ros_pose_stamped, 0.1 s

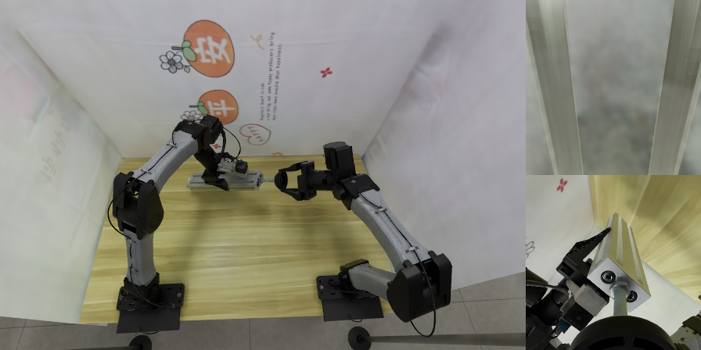R 273 -112 233, 32 81 -49, -78 -6 -62, 59. L 332 60 138, -17 -43 -89, -94 34 2, 60. Camera -131 -25 949, 51 -3 -86, -5 -100 1
right_pose: {position: {x: 0.2727, y: -0.1118, z: 0.2329}, orientation: {x: -0.722, y: 0.471, z: 0.104, w: 0.496}}
right_gripper: {position: 0.0587}
left_pose: {position: {x: 0.3324, y: 0.0602, z: 0.1383}, orientation: {x: 0.558, y: -0.795, z: 0.129, w: 0.200}}
left_gripper: {position: 0.0598}

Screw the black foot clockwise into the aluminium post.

right_pose: {position: {x: 0.2709, y: -0.1105, z: 0.2349}, orientation: {x: -0.724, y: 0.464, z: 0.107, w: 0.499}}
right_gripper: {position: 0.0182}
left_pose: {position: {x: 0.3321, y: 0.0601, z: 0.1384}, orientation: {x: 0.559, y: -0.794, z: 0.128, w: 0.202}}
left_gripper: {position: 0.0191}
